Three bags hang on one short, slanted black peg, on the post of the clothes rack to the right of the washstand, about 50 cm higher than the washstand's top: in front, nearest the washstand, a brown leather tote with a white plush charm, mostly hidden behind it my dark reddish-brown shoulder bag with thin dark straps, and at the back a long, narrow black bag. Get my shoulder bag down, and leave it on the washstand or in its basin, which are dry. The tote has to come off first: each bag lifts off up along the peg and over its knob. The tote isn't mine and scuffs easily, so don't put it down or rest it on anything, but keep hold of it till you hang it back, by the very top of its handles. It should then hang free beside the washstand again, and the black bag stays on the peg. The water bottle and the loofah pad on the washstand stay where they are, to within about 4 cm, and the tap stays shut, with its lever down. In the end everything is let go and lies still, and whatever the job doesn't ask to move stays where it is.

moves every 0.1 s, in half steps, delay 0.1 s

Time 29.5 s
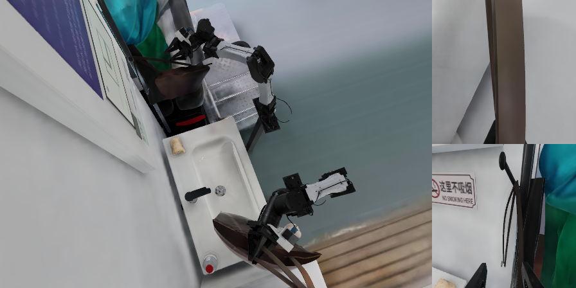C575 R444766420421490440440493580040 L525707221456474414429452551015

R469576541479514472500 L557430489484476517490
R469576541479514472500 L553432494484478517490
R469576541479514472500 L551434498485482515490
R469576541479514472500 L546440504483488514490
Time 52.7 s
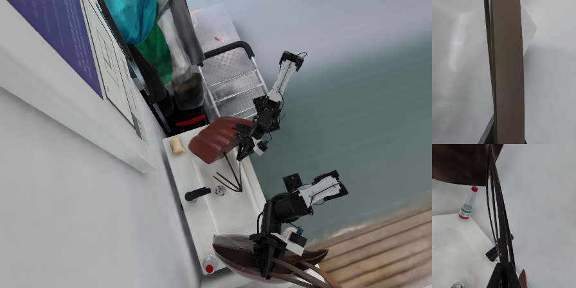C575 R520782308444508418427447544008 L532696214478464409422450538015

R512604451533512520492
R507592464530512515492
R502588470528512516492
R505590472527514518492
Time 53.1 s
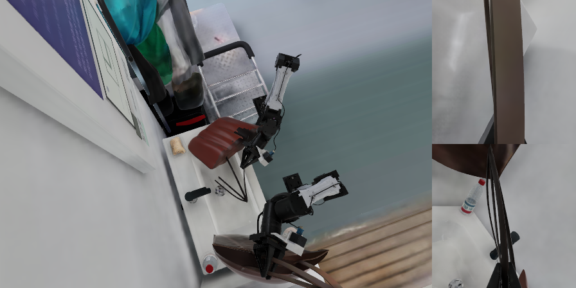C575 R524789301443511419432438539008 L532696214478464409422450538015

R514606462532512522492
R509594473530510517492
R505592478527510518492
R505594478527512518492
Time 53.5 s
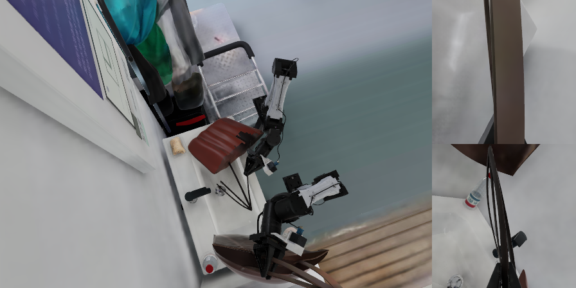C575 R529798295441514420437430534008 L532696214478464409422450538015

R515614470532510522492
R510600481530508517492
R508596486529508519492
R506596487527510518492
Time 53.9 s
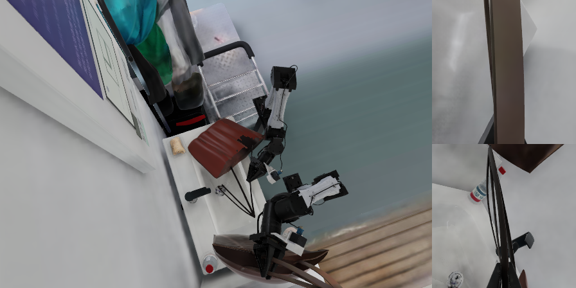C575 R532807290440516422443423528008 L532696214478464409422450538015

R514618478534508521492
R509606489532506518492
R505598493529508519492
R502598494526510520492
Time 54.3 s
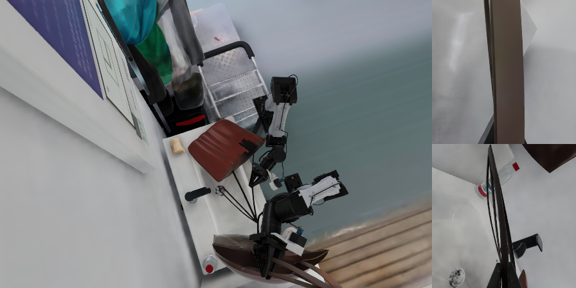C575 R536817285439518423449417521008 L532696214478464409422450538015

R510622487534508523492
R505604493530506517492
R499594497527508518492
R494588498525510517492
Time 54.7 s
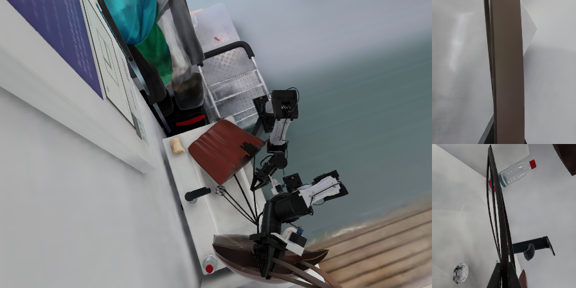C575 R539828282438520425456411513008 L532696214478464409422450538015

R500598496529510519492
R503602499530508517492
R500590504528506516492
R497580507524508515492
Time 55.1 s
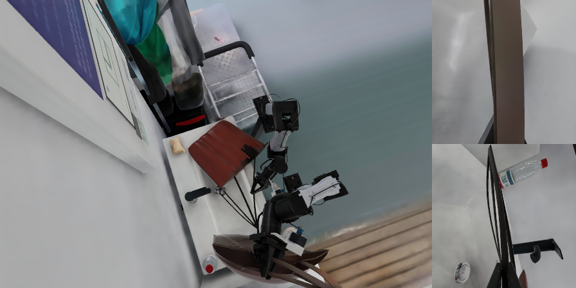C575 R540837279435521427462408507008 L532696214478464409422450538015

R495574511524508515492
R496572514523506512492
R497570516523506512492
R497570518524506510492
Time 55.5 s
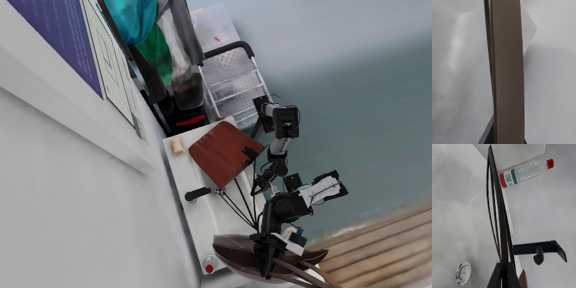C575 R540841277434520428465406505008 L532696214478464409422450538015

R497572518526506511492
R497570518524506510492
R496568520524506510492
R495568522524506510492
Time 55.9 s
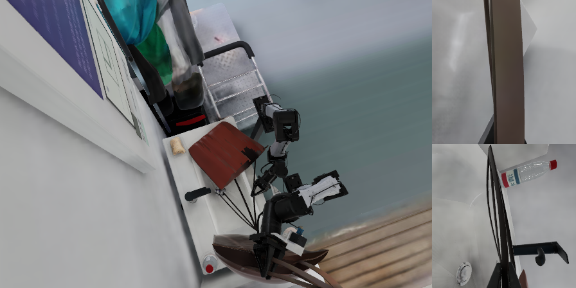C575 R540843276433520428467406504008 L532696214478464409422450538015

R494562524523506508492
R492560523523506508492
R492558523523506508492
R494558524523506508492
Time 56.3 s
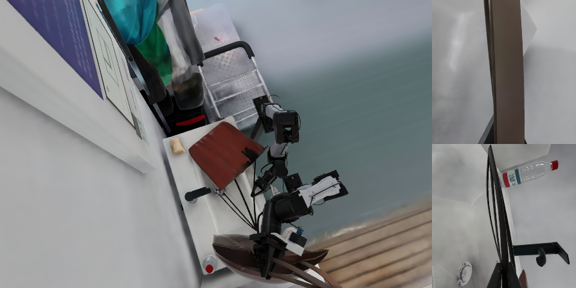C575 R541844276433520428468405504008 L532696214478464409422450538015

R493560525523504508492
R493560525524506506492
R493560525524504506492
R493562525524504506492
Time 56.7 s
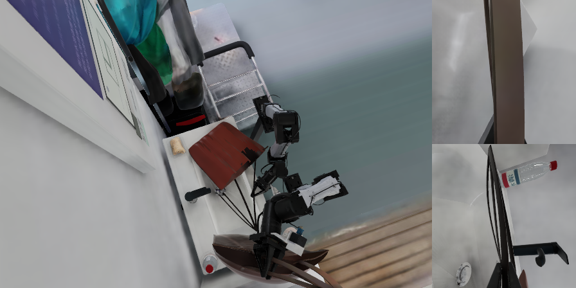C575 R541844276433519428468405504008 L532696214478464409422450538015

R493562525524504506492
R493562525524504506492
R493562525524504506492
R493562525524504506492
R493558525524506506492
R490544524519506506492
R489528521514506504492
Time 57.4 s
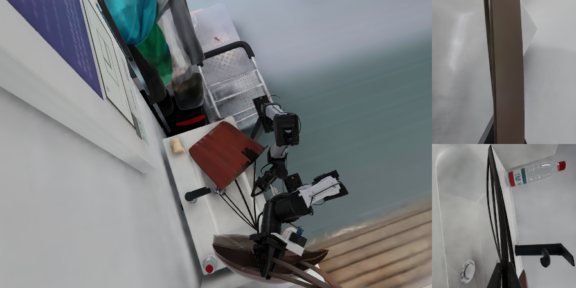C575 R541848276434522428469405499008 L532696214478464409422450538015

R489522521511506505492
R489522521511506505492
R489522521511506505492
R489520521511506505492
R489520521512506503492
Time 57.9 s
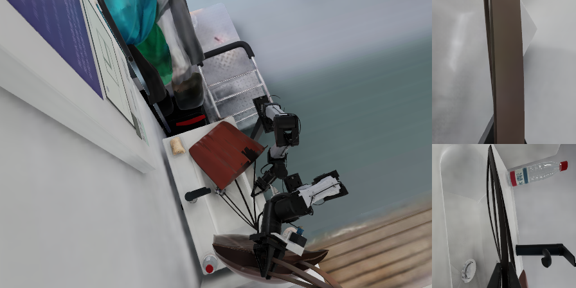C575 R541849276434522429469405499008 L532696214478464409422450538015

R489518521512506503492
R489518521512506503492
R489518521512506503492
R490518519512506503492
R489518521512506503492
R490516518509506504492
R490514518509506504492
R491514516509506504492
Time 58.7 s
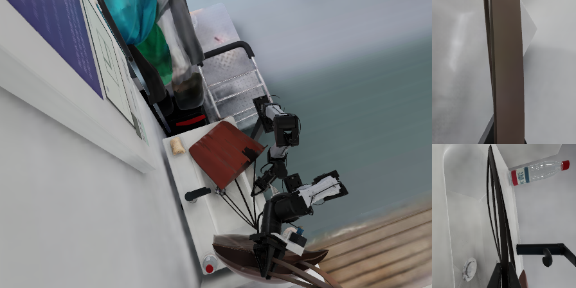C575 R541849277434523429469405498008 L532696214478464409422450538015

R489514515509506504492
R488514517509506504492
R489514515509506504492
R491514516509506504492
R491514516509506504492
R491514516509506504492
R489514515509506504492
R489514515509506504492
R489514515509506504526
R491514516509506504526
R492514514508506501519
R497510507
R501510503
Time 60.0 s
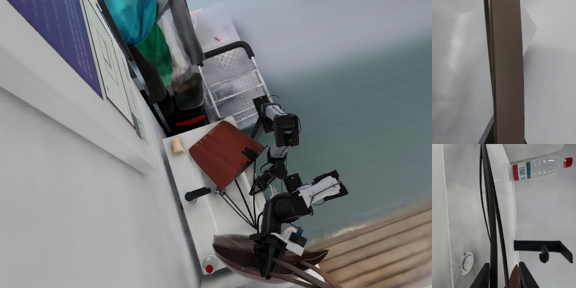C575 R540850279430523432473404494033 L532696214478464409422450538015

R504508500498498495500
R506506501496498494500
R510506502496496494500
R519502510497498492500
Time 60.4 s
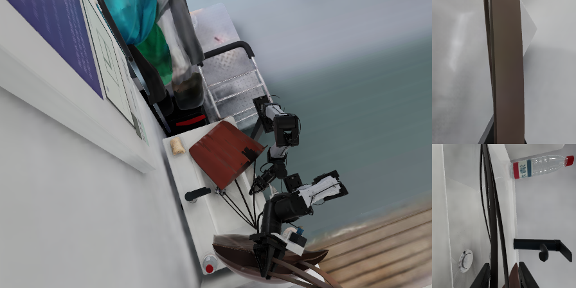C575 R539850280430523433474404493033 L532696214478464409422450538015

R532496518495496491500
R546488524493496491500
R555476530491498492500
R549458532486498487500
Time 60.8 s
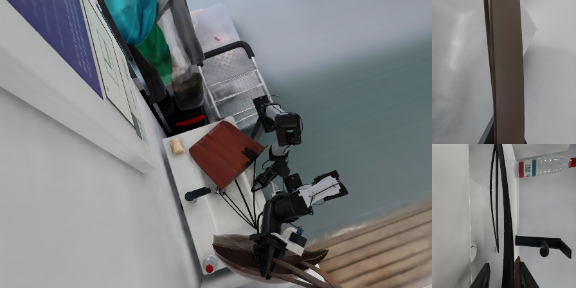C575 R543852284430525433476404489033 L532696214478464409422450538015

R543450536483500484500
R523434538479498478500
R509424539477498473500
R503444528480498476500
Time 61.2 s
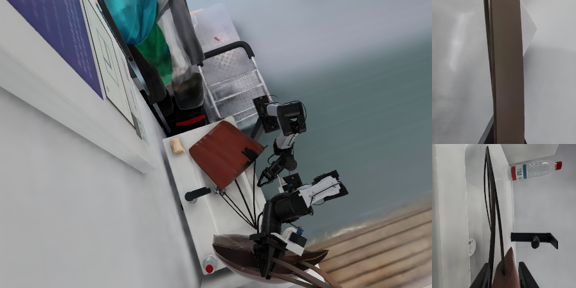C575 R549843290431524431473404494033 L532696214478464409422450538015

R498448525481494474505 L500502504500504500490
R492456529484490471505 L499502508500506500490
R490456533484488471500 L500504511500508500490
R484444532477488466500 L498506519500514500490
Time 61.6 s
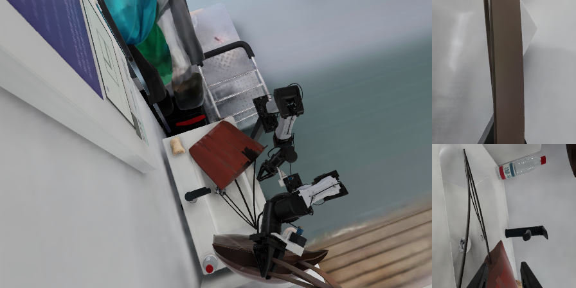C575 R547832296433523429466406502037 L532697214478464409422450538015

R484450532478486465500 L500508526500518500490
R481456540481484464500 L501508533500522500490
R493474525487484470500 L498506530500518500490
R495478526487482470500 L494508534499522502490
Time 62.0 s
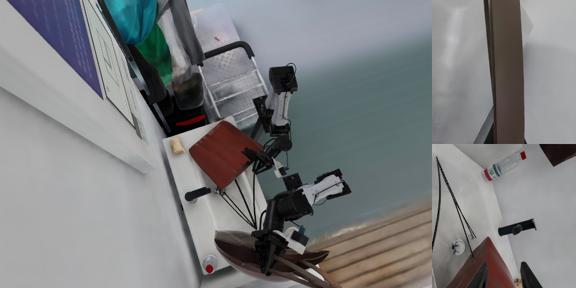C575 R541820303436520426457411513037 L533697217473464411425450543015

R494480530487480468500 L491514537500526500490
R485468541484480465500 L487520545500530500490
R495470528484482467500 L491514537502526501490
R500476526486478468505 L492512540501528503490
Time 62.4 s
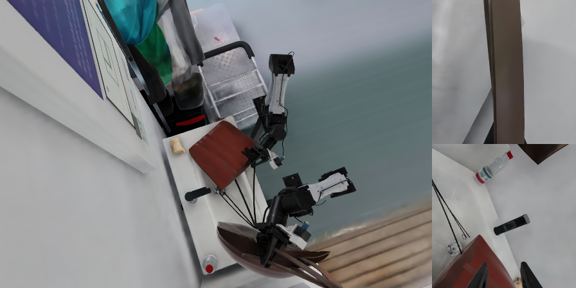C575 R535812310439519423449417520037 L532699222463465414430451551015

R500482526489476465505 L493512543501530503490
R491462535483478462500 L490518548502534501490
R501462522484478467500 L492514540502526501490
R507456518482476466500 L493512541501526503490
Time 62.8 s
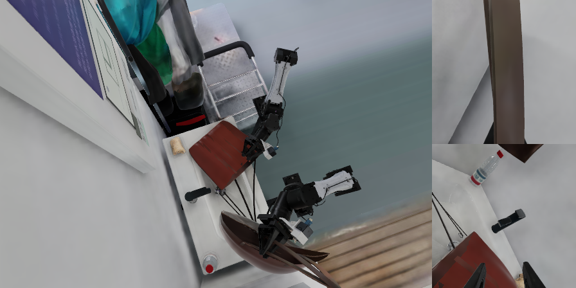C575 R529807318442520421441423525042 L531700228451465420437451560015

R505450519480474465500 L493514543501528503490
R498438530474474463500 L491518546501532503490
R508444521477474468500 L492512538501526503490
R518434514475472467500 L496510540500526504490
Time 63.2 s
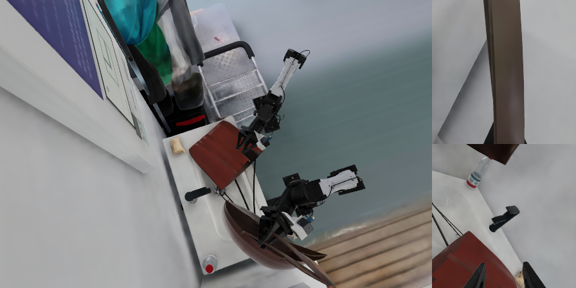C575 R523801325444520419433432530042 L530702234440466427446451568015

R522430514473470467500 L495510543502528505490
R511422524472474464500 L495514548502532505490
R519434517474476469500 L497508538502524505490
R528430512473476471507 L499506539501524507490
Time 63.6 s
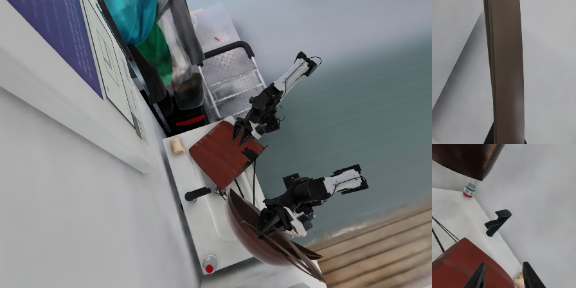C575 R519791331447516417427442535042 L529704240430467437456451575015

R530426511471476470507 L500506541501526507490
R521410522470480470500 L497508547501530507490
R522422516472482473500 L501504538501524507490
R524426510473480471500 L501502538503524508490
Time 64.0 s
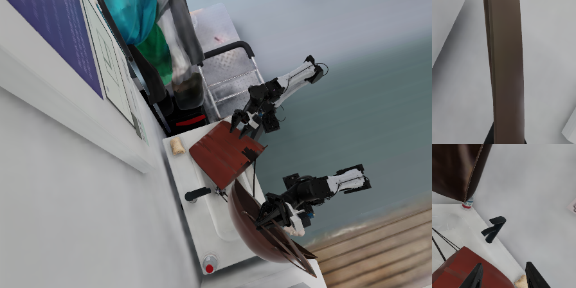C575 R517780336449511415422451540048 L529707246422468447466451580015

R523430512475480467500 L501502539502524510490
R515416522471484466500 L501504544503528508490
R520428515475484472500 L502502536503522508490
R525428513473482471508 L504498536502522510490
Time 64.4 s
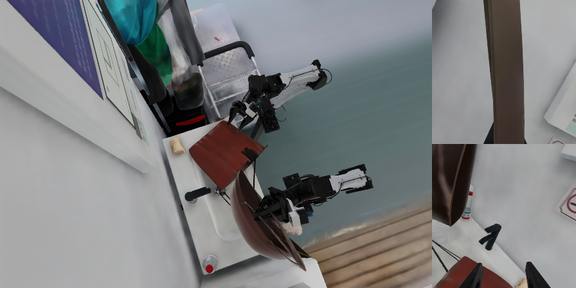C575 R514769341449506414419462545048 L528709253415469458477450584015

R522428514474482469508 L503498538502524510490
R515416522470484468500 L503500543502526510490
R520430513475484472500 L506496533502520512490
R523432512475482472500 L504496536502522512490
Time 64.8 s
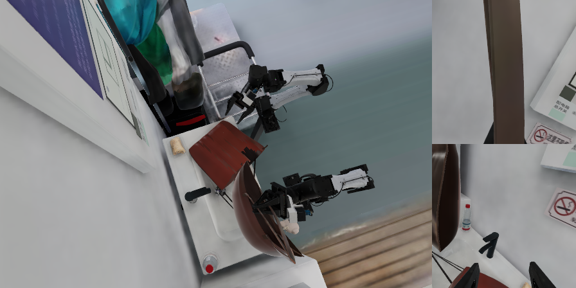C575 R512758345448501414417474550056 L527711259410469470489450586015

R520424513474482469500 L504496541503522512490
R515412522472484469500 L503494549503526512490
R519432512477484473500 L506488537503520514490
R524432499477480473505 L503486543503518514490
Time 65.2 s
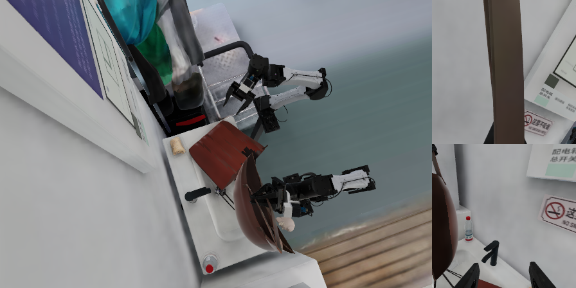C575 R510747350448497415416486552056 L526714266406471483500449586015

R526422489477476473505 L501488553503520514490
R522408490476478475500 L498488560504522517490
R524406475477474477500 L497488564504520517490
R530412461482472477500 L494484565505516519490
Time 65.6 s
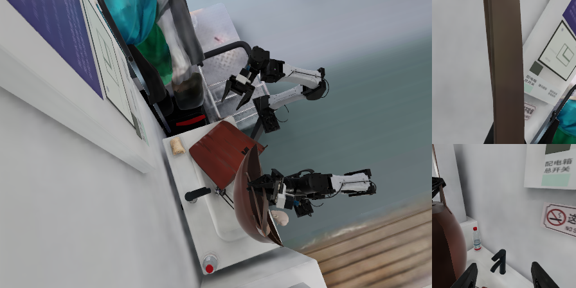C575 R509736351451493413413498549060 L524717277404473498513448584015

R532412451483468478500 L495480567505516519490
R532438461486474481500 L498474534505504519490
R526448463488478477500 L492478529505500519490
R521450457489478476500 L486484538506502518490
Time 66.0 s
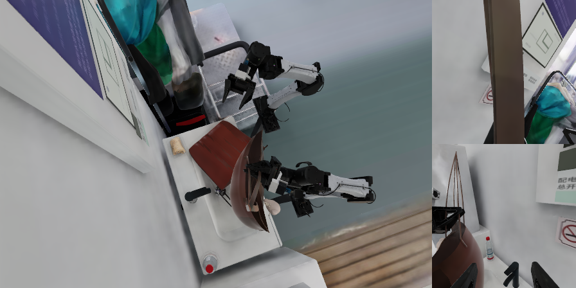C575 R510724344461489409408505539060 L522719291405473514527448581015

R525426446487474479500 L478490556506506518490
R527440462490480483500 L482488538506502516490
R516456463492484479500 L482486536508502517490
R511466459494484478500 L485482539507502518490
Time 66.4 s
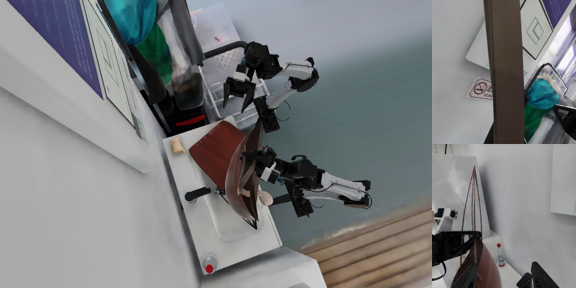C575 R511715337470487406405509529060 L519722302407473524535448578015

R517454451493482480500 L484482554507506518490
R517464466494486482500 L488480538510504517490
R512478472496492483500 L484482537510502517490
R509488473498494484500 L484484543511504515490
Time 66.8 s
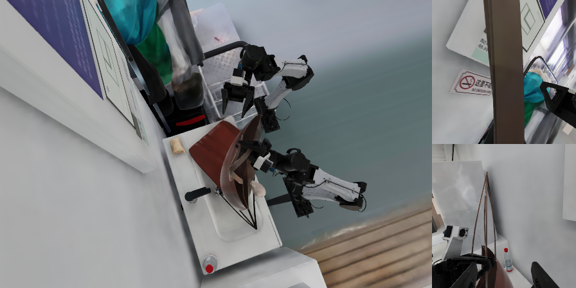C575 R511709330475485404404513523060 L516724313409473532542448575015

R510486467497492486500 L484484558511510515490
R509490478497494488500 L489480541511506515490
R510496487498494488500 L488478532511504515490
R513496495498494488500 L493472527513504516490
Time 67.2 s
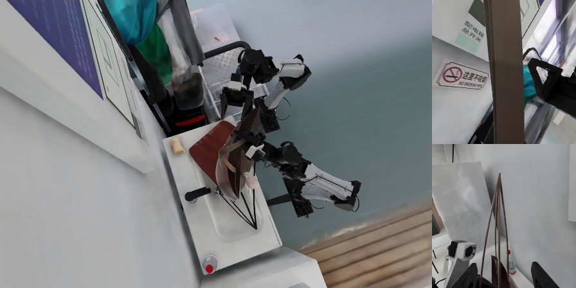C575 R510707325475485404404516522060 L513728323412475540548448571015

R516494494499494491500 L495470533514506519490
R516494494499494491500 L497468532514506517490
R519494495499492491500 L501464518514502517490
R519494497499492493500 L502460510514500517490
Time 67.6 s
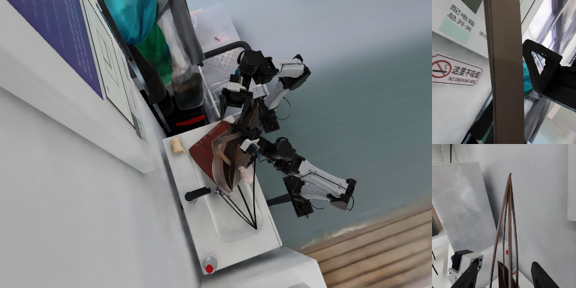C575 R509707324474486404404517523060 L510730330415475546552448568015

R520494500499492493500 L505456504514498517490
R520494500499492493500 L505454504516498518490
R520494500499492493500 L505454504516498518490
R520494498499492493500 L506452502516498518490
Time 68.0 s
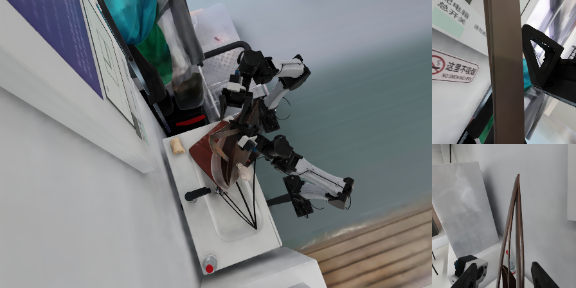C575 R509708324474486404404517523060 L510732334416475549554448566015

R520494500499492493500 L505450498516498518490
R520494500499492493500 L506450496516496518490
R520494500499492493500 L507448494516496518490
R520494498499492493500 L510446491516496518490
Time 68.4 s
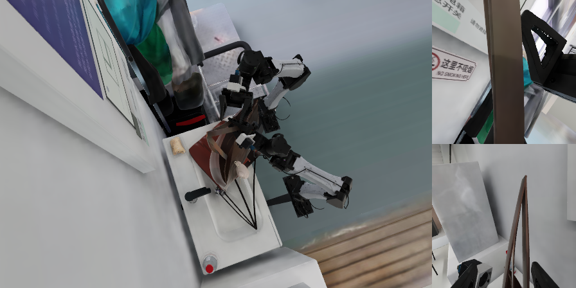C575 R509708324474486405404517524060 L509733336417475550555448565015

R520494498499492493500 L510444487516494518490
R518494499499492493500 L511442485516494518490
R518494499499492493500 L511442485516494518490
R517494501499492493500 L511442485516494518490
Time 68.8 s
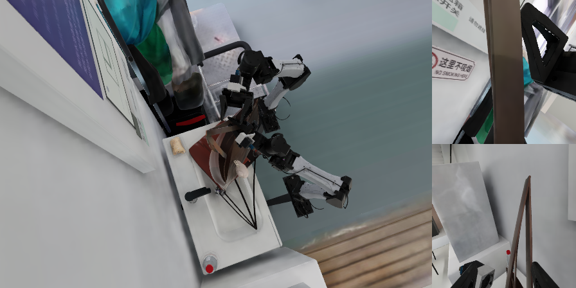C575 R510707324474486404404517523060 L509733337418476551556448565015

R515496500499492493500 L509442484516494518490
R515496500499492493500 L510442482516492518490
R516498498499492493500 L510442482516492518490
R516498498499492493500 L510442482516492518490
R515498500499492493500 L510442482516492518490
R515498500500492496500 L510442482516492518490
R515498500500492496500 L510442482516492518490
R516496498500492496500 L510444482516492518490
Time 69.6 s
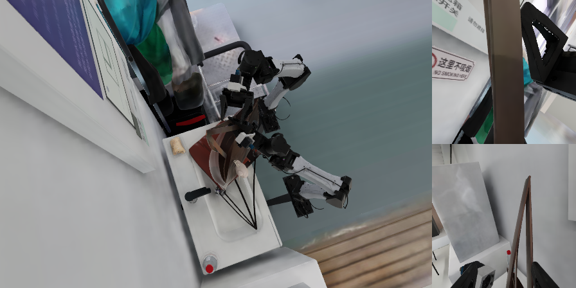C575 R510707324474486404404517523060 L509733337418475551556448564015

R515498500501492494500 L509452484513494516490
R515496500499492493500 L508466486510496513490
R516498498498492495500 L504478491508496508490
R515498500500492496500 L503482493506498507490
